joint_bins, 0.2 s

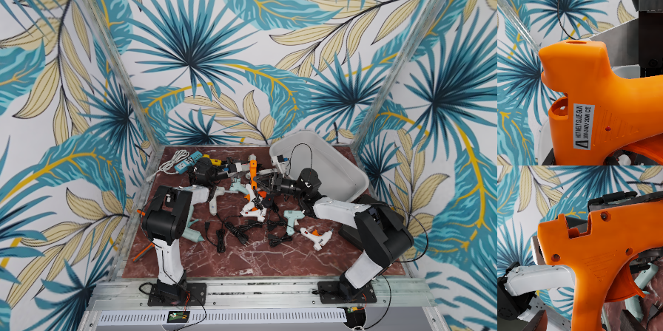R joints 29 96 49 53 -49 70, 326 22 250, 19 98 6, 40 -2 -92, 56. L joints -15 112 60 65 63 22, 408 39 233, 19 -98 10, -80 -21 -55, 29. Camera -112 64 878, 63 -2 -78, -2 -100 1

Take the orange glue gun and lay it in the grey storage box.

130 129 130 127 130 128 153 128 128 128 128 128 128 0
